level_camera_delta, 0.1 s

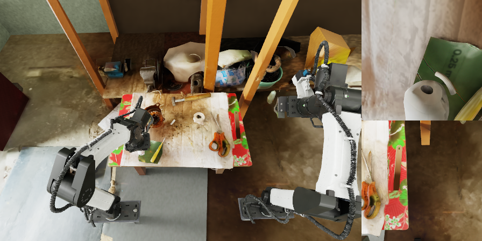R 371 594 399, -1 87 50, 100 1 0, 94. L -194 848 368, -2 99 13, 100 1 10, 31. Camera 916, -1 86 51, 100 2 0

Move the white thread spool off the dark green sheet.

L454499503500501500495
